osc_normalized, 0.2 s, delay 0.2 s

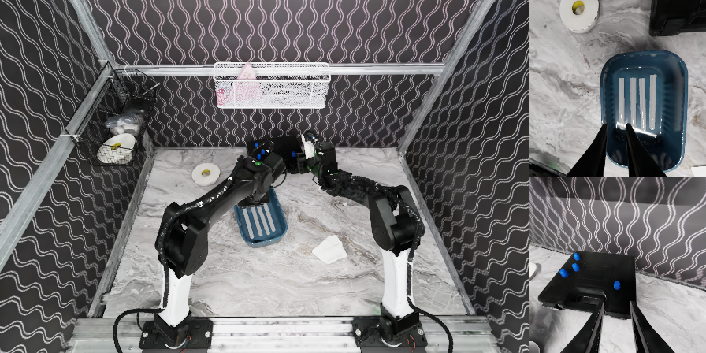R 581 -96 141, 87 31 -40, 34 -94 0, 35. L 369 107 139, 32 22 -92, 26 -96 -14, 24. Camera -120 54 886, 62 0 -78, -1 -100 0

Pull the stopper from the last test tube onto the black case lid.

done
